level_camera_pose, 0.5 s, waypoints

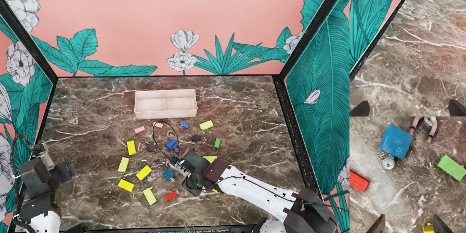R 66 865 213, -23 96 16, 56 0 83, 55. L -416 782 244, -33 67 67, 90 0 43, 91. Camera 920, 0 87 49, 100 0 0
R516716303477596516556500583055 L396696311467567567590500543091

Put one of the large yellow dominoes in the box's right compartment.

R531713304476596516552499585055
